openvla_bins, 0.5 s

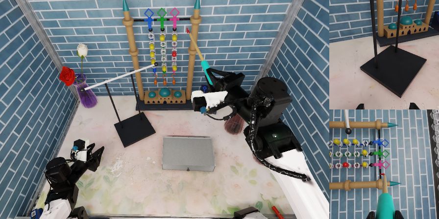R 138 -106 531, -52 -69 51, -1 -59 -80, 20. L -297 169 775, 36 -56 75, 93 26 -26, 45. Camera 847, -3 -65 -76

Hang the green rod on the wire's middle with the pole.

178 139 124 101 117 180 0 128 128 128 128 128 128 124
